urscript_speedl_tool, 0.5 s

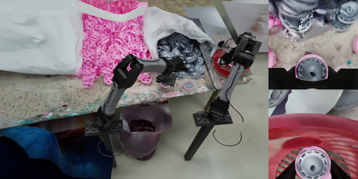R 610 1040 989, -27 93 25, 73 3 68, 64. L 197 1017 787, 12 94 33, 95 -1 -32, 64. Camera 1064, 0 81 58, 100 0 0

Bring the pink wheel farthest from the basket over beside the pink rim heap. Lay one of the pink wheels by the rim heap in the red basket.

speedl(in_tool([-0.002, 0.001, 0.004, 0.00, -0.01, 0.00]), a=5) # right
rq_move(36) # right
speedl(in_tool([-0.008, 0.001, 0.016, 0.00, -0.01, 0.00]), a=5) # left
rq_move(20) # left
